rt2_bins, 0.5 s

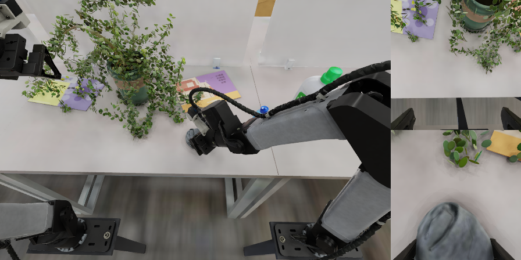R 303 -11 27, 47 45 -76, 70 -71 1, 73. L 272 352 311, 44 -2 -90, 1 -100 2, 93. Camera -47 -2 566, 58 1 -82, 2 -100 0

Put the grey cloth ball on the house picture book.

0 133 129 156 129 127 128 168 128 128 128 128 128 128 0
